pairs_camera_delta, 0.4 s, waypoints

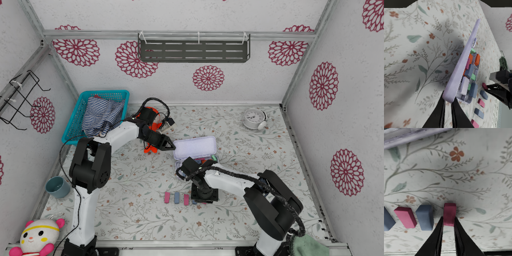R 49 294 867, 1 63 78, 100 5 -5, 20. L -88 90 972, 72 43 55, 54 15 -83, 11. Camera 875, 0 -63 -78

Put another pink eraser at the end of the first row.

R: position x=+4 y=+4 z=-6 rotation rx=-1.6 ry=+0.4 rz=-1.0 grip=-12 | L: position x=+0 y=+0 z=+0 rotation rx=+0.0 ry=-0.1 rz=+0.1 grip=-5
